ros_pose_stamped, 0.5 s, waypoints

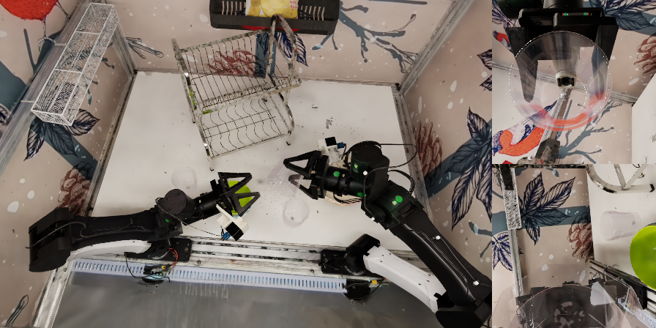R 160 -68 294, 29 90 -31, -10 -29 -95, 72. L 122 31 262, 40 -89 21, -10 -27 -96, 89. Camera -176 32 951, 47 2 -88, 7 -100 1
right_pose: {position: {x: 0.1597, y: -0.0679, z: 0.2943}, orientation: {x: -0.799, y: 0.129, z: -0.090, w: 0.580}}
right_gripper: {position: 0.0721}
left_pose: {position: {x: 0.1220, y: 0.0309, z: 0.2622}, orientation: {x: -0.192, y: 0.598, z: -0.774, w: 0.083}}
left_gripper: {position: 0.0893}

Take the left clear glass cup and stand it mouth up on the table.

right_pose: {position: {x: 0.1582, y: -0.0676, z: 0.2905}, orientation: {x: -0.804, y: 0.129, z: -0.082, w: 0.575}}
right_gripper: {position: 0.0313}
left_pose: {position: {x: 0.1220, y: 0.0310, z: 0.2624}, orientation: {x: -0.192, y: 0.599, z: -0.773, w: 0.083}}
left_gripper: {position: 0.0904}
